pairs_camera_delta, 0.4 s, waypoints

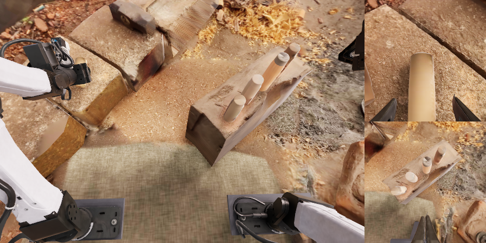R 285 -115 333, -3 -14 99, 100 -4 2, 0. L -380 -181 702, -10 -39 91, 99 -14 5, 70. Camera 784, 1 -37 -93

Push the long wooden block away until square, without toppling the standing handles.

R: position x=+7 y=+56 z=+99 rotation rx=+9.1 ry=-8.9 rz=-9.5 | L: position x=+132 y=+76 z=-76 rotation rx=+0.2 ry=+2.3 rz=+11.8 grip=+1
